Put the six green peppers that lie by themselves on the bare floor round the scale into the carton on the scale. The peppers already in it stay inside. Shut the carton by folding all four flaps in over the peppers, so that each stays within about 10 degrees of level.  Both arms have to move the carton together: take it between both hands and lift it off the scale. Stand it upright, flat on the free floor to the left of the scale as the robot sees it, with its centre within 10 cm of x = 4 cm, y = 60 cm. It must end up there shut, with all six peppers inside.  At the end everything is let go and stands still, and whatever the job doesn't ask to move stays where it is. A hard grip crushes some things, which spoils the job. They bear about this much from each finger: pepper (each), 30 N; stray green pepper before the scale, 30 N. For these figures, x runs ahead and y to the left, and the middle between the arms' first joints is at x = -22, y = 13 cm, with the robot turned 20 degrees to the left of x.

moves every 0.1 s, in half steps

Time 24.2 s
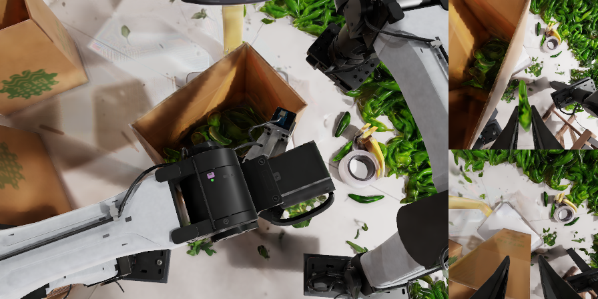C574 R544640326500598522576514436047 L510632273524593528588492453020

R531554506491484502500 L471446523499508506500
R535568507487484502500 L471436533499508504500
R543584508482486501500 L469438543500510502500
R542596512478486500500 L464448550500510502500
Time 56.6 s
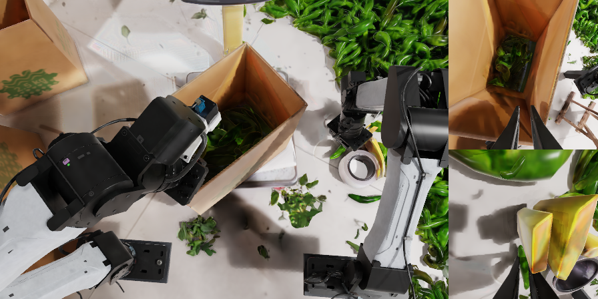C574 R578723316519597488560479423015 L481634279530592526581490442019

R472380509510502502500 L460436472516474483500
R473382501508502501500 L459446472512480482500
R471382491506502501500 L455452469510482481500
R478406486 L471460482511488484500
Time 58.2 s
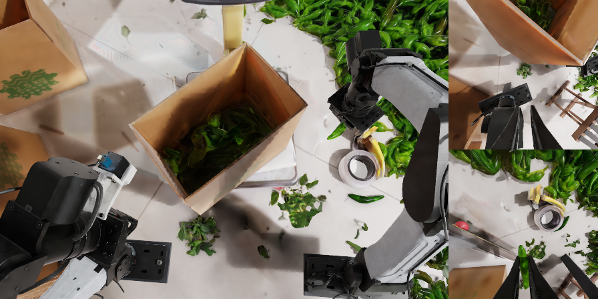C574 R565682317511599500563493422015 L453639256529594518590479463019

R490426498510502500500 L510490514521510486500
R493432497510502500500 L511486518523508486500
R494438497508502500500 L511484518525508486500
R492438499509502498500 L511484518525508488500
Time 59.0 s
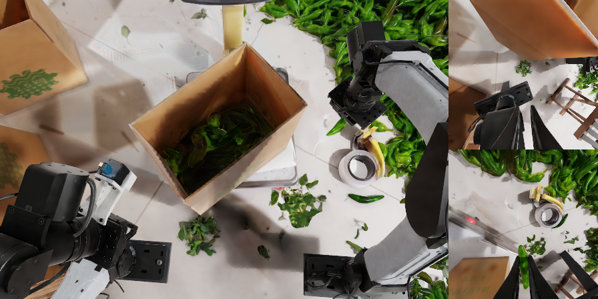C574 R563675317510599502563496423015 L452644254531594515590477462019

R498454498509502498500 L511474527526506491500
R498456498509502498500 L511474527526506491500
R498456498509502498500 L511474527526506491500
R500456500509502498500 L511474527526504491500
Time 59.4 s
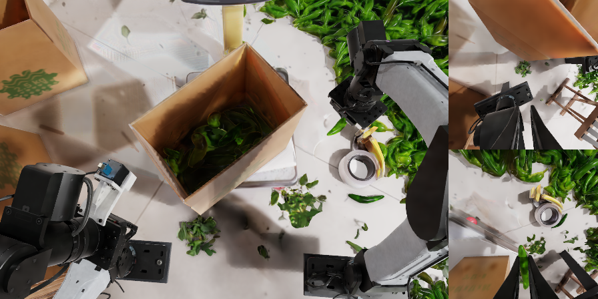C574 R563674317510599503563496422015 L452643254532593516589476461019

R500462500509502498500 L511476527524502492500
R502474502506502499500 L510478522518502493500
R502490500 L507482518513500496500
L504488511507500497500
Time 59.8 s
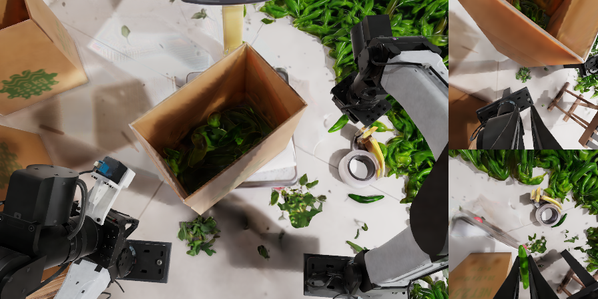C574 R563669317510599506562499422015 L453641257535591523588477458019

L501494504
hold
hold
hold
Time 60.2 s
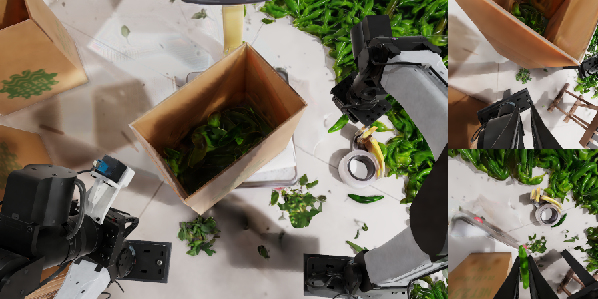C574 R563669317510599506562499422015 L454640257536590524587477457019

hold
hold
hold
hold
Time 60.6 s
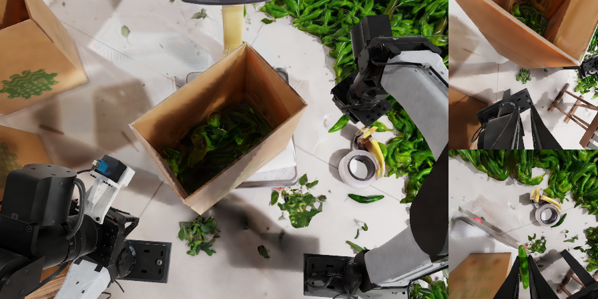C574 R563669317510599506562499422015 L454640258536590525587477457019

R504466501504500503500
R504430499505498505500
R497384495511498508500
R490356490514498513500
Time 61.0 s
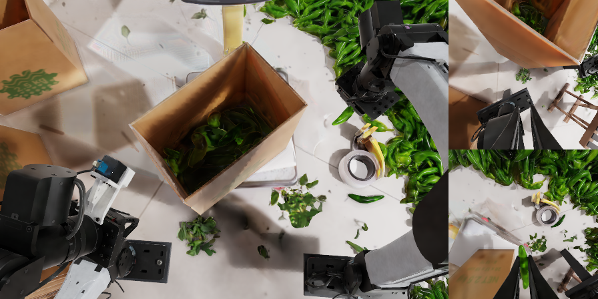C574 R563658319510599512562503422015 L454640257535590524587477457019

R472350478513498515500
R457360471509496516500
R435384465508498514500
R417398466506500513500
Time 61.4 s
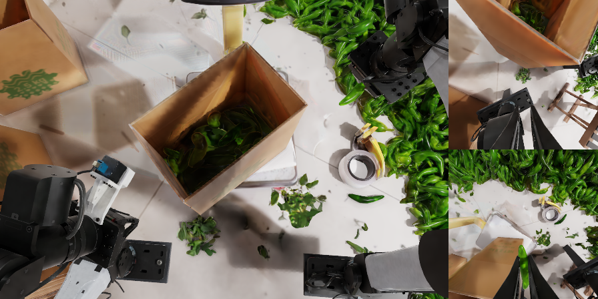C574 R557635318505597523563515424015 L454640257535590524587477457019

R398416467506502511500
R391426471508506512500
R399450475506510509500
R410466479505514505500
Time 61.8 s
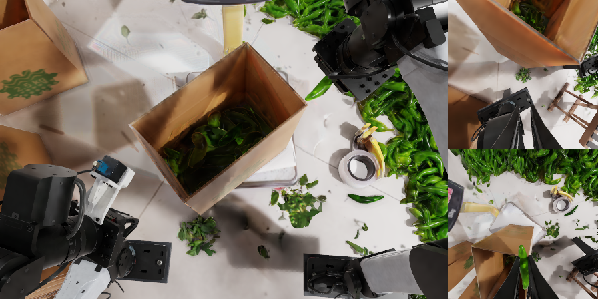C574 R539622315500596529564523426015 L454640257535590524587477457019

R425478486506516503500
R426492492506516501500
R423508498504516501500
R422518502502514500500
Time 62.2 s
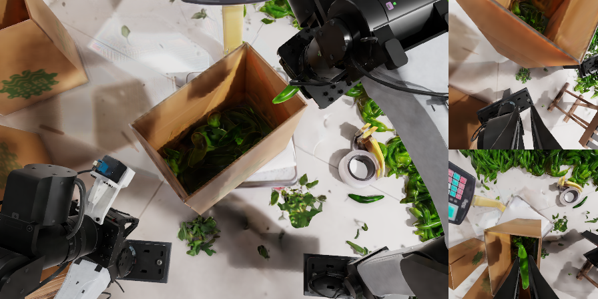C574 R525619312499594533561527425015 L454640257535590524587477457019

R422526506504514501500
R421530508506516503500
R423532508506516503500
R425546508505516505500
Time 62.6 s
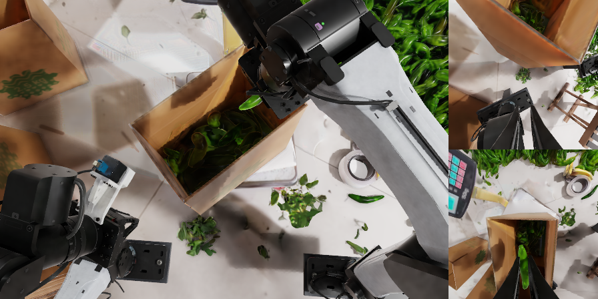C574 R512622311499594535558529424015 L454640257535590524587477457019

R427560509503516507500
R431566507503514507500
R437580509500514508500
R442590507500512508500
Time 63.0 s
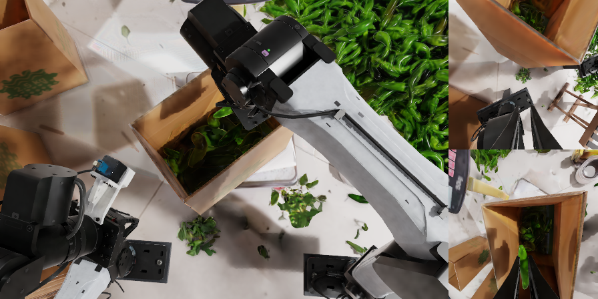C574 R502631310498593536553532421015 L454640257535590524587477457019

R448592508498512510500
R449594509498510510500
R451596509500510512500
R456598506498508512500
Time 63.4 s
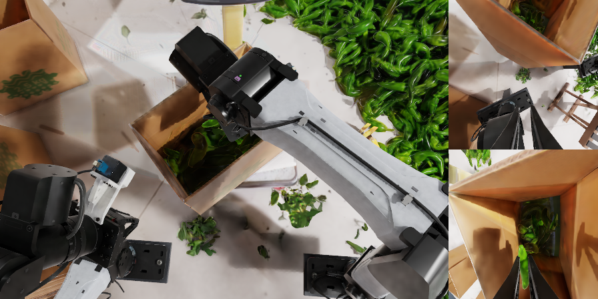C574 R497643309496593536548533419015 L454640257535590524587477457019

R460602507498508512500
R460604507495506513500
R464604505495504513500
R467598504495502513500
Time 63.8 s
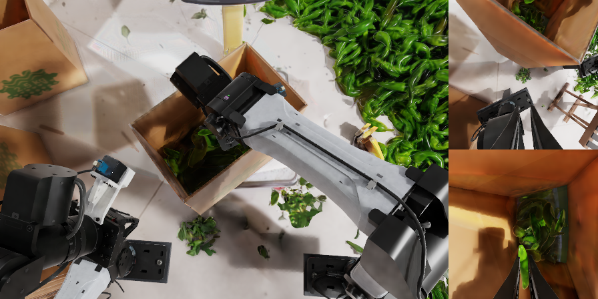C574 R494657310494594535544534417015 L454640257535590524587477457019

R471586505496502511500
R475574505496500509500
R479566502497500507500
R484558499497500506500
